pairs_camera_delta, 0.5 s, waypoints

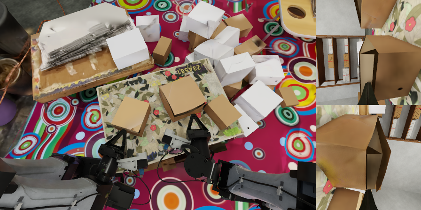R 123 42 539, -5 -86 50, -12 -49 -86, 0. L -117 95 531, 30 -83 47, 1 50 87, 0. Camera 613, -2 -34 -94

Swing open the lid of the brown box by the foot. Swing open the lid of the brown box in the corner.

R: position x=-7 y=-20 z=+3 rotation rx=+0.1 ry=-1.7 rz=+1.3 | L: position x=+5 y=-10 z=+5 rotation rx=-0.2 ry=-1.9 rz=+0.7
